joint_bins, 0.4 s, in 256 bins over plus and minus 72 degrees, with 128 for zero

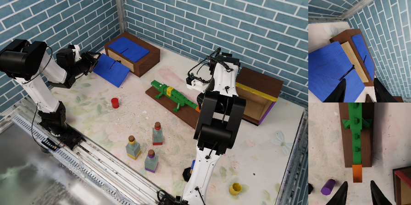R joints 16 118 104 -71 -9 -64, 390 -164 121, 2 17 -99, 99 -16 0, 40. L joints 26 87 16 57 22 -58, 356 401 128, 97 4 -23, 22 -44 87, 48. Camera -164 -296 817, 51 35 -78, 57 -82 0

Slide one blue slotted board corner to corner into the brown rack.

128 128 128 128 128 128 108 135 123 130 101 135 202 190
